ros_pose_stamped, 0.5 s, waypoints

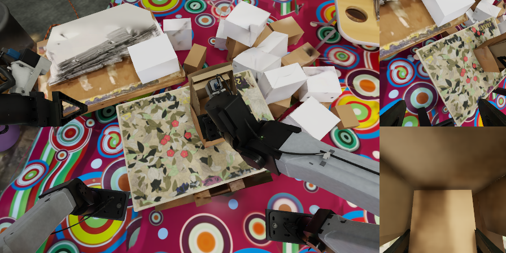R 281 -24 102, 60 30 -74, 46 -89 1, 72. L 211 320 213, 45 -40 -80, -10 -91 40, 91. Camera 52 12 613, 34 5 -94, 11 -99 -2
right_pose: {position: {x: 0.2814, y: -0.0244, z: 0.1016}, orientation: {x: -0.906, y: -0.223, z: -0.351, w: 0.080}}
right_gripper: {position: 0.0724}
left_pose: {position: {x: 0.2109, y: 0.3202, z: 0.2134}, orientation: {x: 0.949, y: -0.001, z: 0.237, w: 0.209}}
left_gripper: {position: 0.0909}

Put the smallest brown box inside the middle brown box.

right_pose: {position: {x: 0.2775, y: -0.0323, z: 0.0772}, orientation: {x: -0.912, y: -0.224, z: -0.335, w: 0.080}}
right_gripper: {position: 0.0709}
left_pose: {position: {x: 0.2109, y: 0.3202, z: 0.2136}, orientation: {x: 0.949, y: -0.001, z: 0.238, w: 0.209}}
left_gripper: {position: 0.0920}
